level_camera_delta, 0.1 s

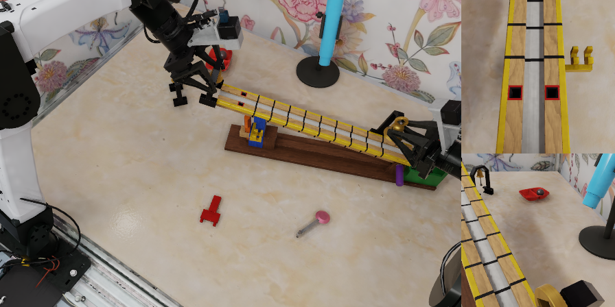R 316 575 434, -69 14 71, 71 -7 71, 27. L -35 519 523, 59 79 -14, -23 0 -97, 63. Camera 714, -1 83 55, 100 1 0

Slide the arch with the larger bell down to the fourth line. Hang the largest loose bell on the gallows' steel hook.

R499505501500500501473 L493496502500500499460
